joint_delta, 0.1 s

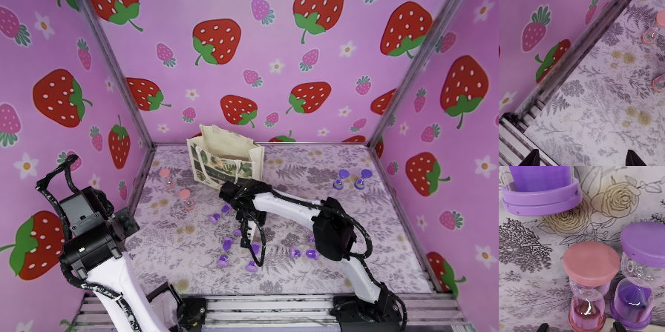R joints 56 131 113 -71 13 -112, 287 47 75, 21 -10 -97, 23 97 -5, 43. L joints 37 49 74 -76 1 0, 157 421 300, 51 38 -77, 60 -80 1, 61. Camera -117 67 880, 64 -1 -77, -1 -100 0

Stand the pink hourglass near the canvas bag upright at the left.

R500497457556498511499 L497507507499497499501
